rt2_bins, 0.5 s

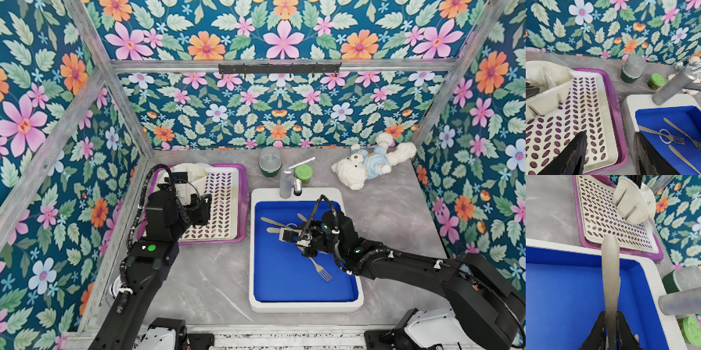R 281 -10 129, 48 74 -47, 82 -19 53, 10. L 333 238 244, 86 -29 -42, -20 -95 25, 45. Camera -109 70 892, 63 0 -78, -1 -100 -1

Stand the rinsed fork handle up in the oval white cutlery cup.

0 139 135 133 138 103 146 255 101 88 116 111 110 105 130
